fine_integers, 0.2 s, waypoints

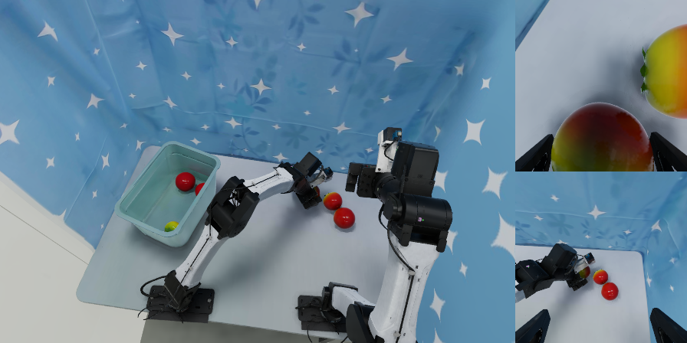R 231 -249 418, 76 -4 -64, -4 -100 1, 94. L 394 -178 33, 25 -43 -87, -89 -46 -3, 90. Camera -170 13 971, 57 1 -82, 6 -100 3
23087,-24945,41800,28231,-570,13140,9398,39438,-17769,3284,24033,-14821,6668,9041

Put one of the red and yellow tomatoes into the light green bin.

23077,-24931,41808,28233,-564,13144,9460,39742,-18091,2587,24123,-14573,6735,9090
